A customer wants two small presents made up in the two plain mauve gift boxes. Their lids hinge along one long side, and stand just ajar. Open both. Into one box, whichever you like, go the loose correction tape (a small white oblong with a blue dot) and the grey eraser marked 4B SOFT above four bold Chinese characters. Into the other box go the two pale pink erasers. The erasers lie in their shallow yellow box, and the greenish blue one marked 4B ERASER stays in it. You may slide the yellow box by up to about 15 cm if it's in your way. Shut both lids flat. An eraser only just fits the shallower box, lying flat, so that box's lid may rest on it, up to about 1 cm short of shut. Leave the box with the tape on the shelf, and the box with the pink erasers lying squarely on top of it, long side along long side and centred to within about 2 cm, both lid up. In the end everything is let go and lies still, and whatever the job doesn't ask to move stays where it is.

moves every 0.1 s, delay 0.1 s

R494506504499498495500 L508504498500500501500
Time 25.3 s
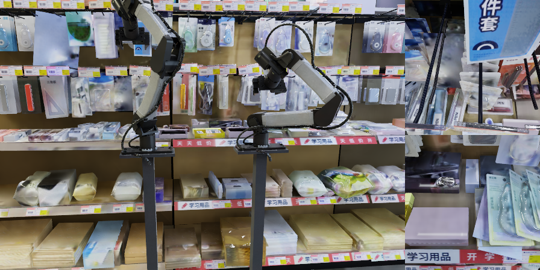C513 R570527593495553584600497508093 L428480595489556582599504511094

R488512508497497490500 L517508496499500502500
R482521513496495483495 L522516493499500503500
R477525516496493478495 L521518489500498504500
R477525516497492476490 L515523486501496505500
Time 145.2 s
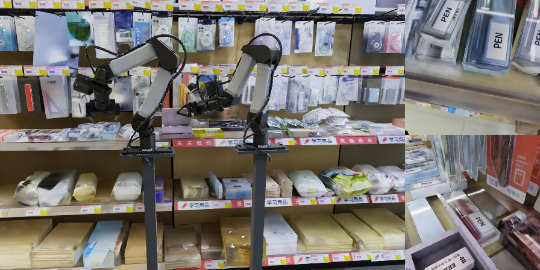C513 R478549611414527544545498589081 L396555579481573566597503525092

R507533472486500487500
R507536475487501488500
R506536481489501490500
R505536484490500492500
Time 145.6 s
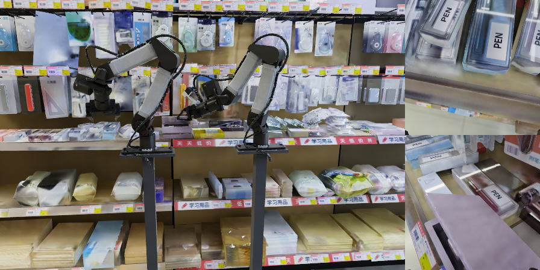C513 R479557604419541541546501589081 L396555579481573566597503525092

R505528488492500494500
R504518491494499497500
R502507492496499500500
R501505493497498501500
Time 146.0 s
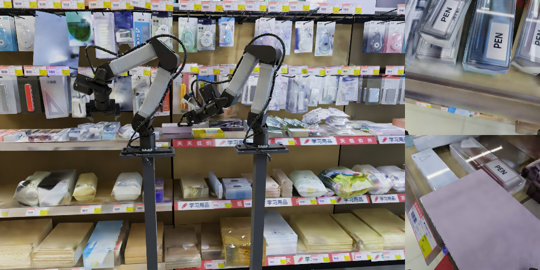C513 R480563603422547541547502588081 L396555579481573566597503525092

R502490492497498501500
R503474491497499501500
R509470489498506499500
R511469489499513499500
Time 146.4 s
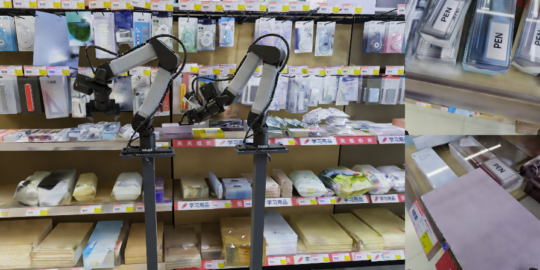C513 R481557602423547543549502587081 L396555579481573566597503525092

R513487490498515496500
R516502495497516494500
R516505500498515495500
R513500500499514497500
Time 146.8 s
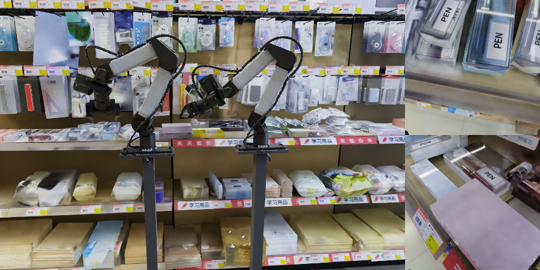C513 R485555599432551552560498580081 L396555579481573566597503525092

R509493500500512500500
R504492500499508502500
R501492501499505503500
R499493501498502504500
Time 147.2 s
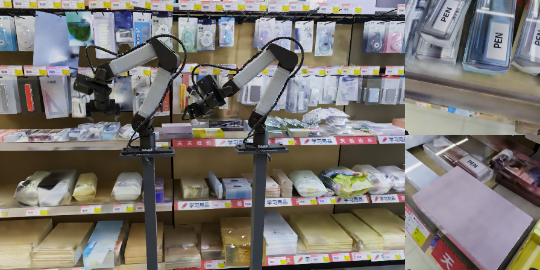C513 R488555599439552559567494574081 L396555579481573566597503525092

R496492499498500504500
R495492498498500505500
R495491498499499505500
R495491498499499505500
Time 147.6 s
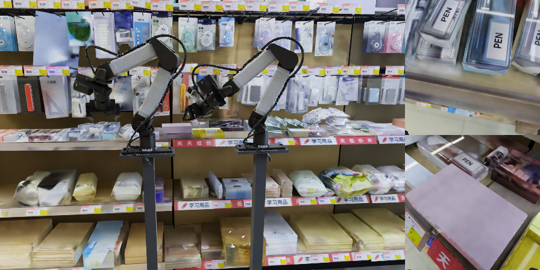C513 R488555599440553560568494573081 L396555579481573566597503525092

R494491497499499505500
R494492497499499505500
R494492497498499505500
R494492497498499505500
R494492497498499505500
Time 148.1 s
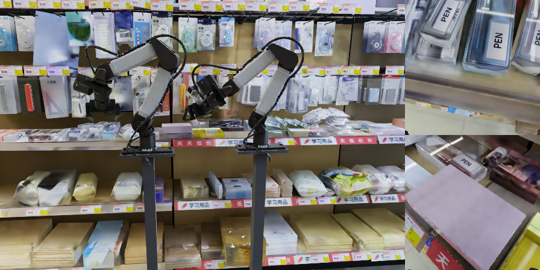C513 R488555599440552561568494573081 L396555579481573566597503525092

R494492497498498505500
R494492497499498505500
R494492497499498505500
R494492497499498505500
R494492497499498505500
R494492497499498505500
R494492497498498504500
R495494497498498504500
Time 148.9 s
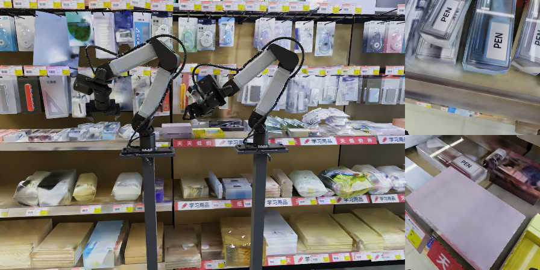C513 R488554599439551561568495573081 L396555579481573566597503525092

R495496497498499503500
R496497498
R496497498
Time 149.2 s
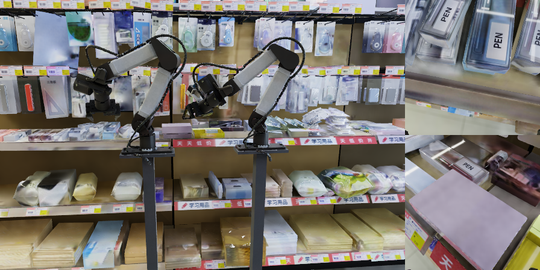C513 R488554599439551560568497573081 L396555579481573566597503525092

done
